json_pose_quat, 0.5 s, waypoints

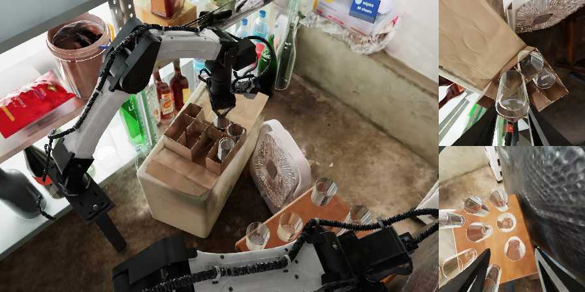R 295 -381 256, 51 -20 -84, -40 -91 -2, 71. L 446 166 136, -2 0 -100, -50 -86 1, 45. Camera -32 -327 960, 39 40 -83, 72 -69 0
{"right": {"position": [0.295, -0.381, 0.256], "rotation": [0.047, 0.938, -0.201, 0.280], "gripper": 0.071}, "left": {"position": [0.446, 0.166, 0.136], "rotation": [0.002, 0.965, -0.261, -0.009], "gripper": 0.045}}

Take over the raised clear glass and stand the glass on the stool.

{"right": {"position": [0.306, -0.312, 0.280], "rotation": [-0.119, 0.945, -0.192, 0.237], "gripper": 0.075}, "left": {"position": [0.431, 0.142, 0.216], "rotation": [0.130, 0.954, -0.256, 0.087], "gripper": 0.000}}
